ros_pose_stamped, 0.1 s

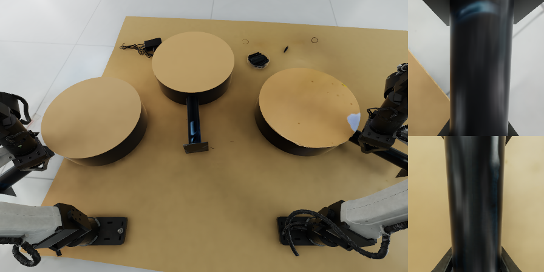R 235 -514 45, -24 -24 -94, -77 63 4, 40. L 184 495 42, -23 25 -94, 72 69 1, 39. Camera 31 -14 572, 41 1 -91, 0 -100 -1
right_pose: {position: {x: 0.2347, y: -0.5138, z: 0.0451}, orientation: {x: 0.425, y: -0.889, z: 0.057, w: 0.162}}
right_gripper: {position: 0.0399}
left_pose: {position: {x: 0.1844, y: 0.4950, z: 0.0424}, orientation: {x: -0.385, y: -0.907, z: -0.070, w: 0.157}}
left_gripper: {position: 0.0394}

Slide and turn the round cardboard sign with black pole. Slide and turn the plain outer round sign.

right_pose: {position: {x: 0.2394, y: -0.5164, z: 0.0363}, orientation: {x: 0.427, y: -0.888, z: 0.068, w: 0.158}}
right_gripper: {position: 0.0000}
left_pose: {position: {x: 0.1835, y: 0.4948, z: 0.0324}, orientation: {x: -0.396, y: -0.902, z: -0.068, w: 0.160}}
left_gripper: {position: 0.0000}
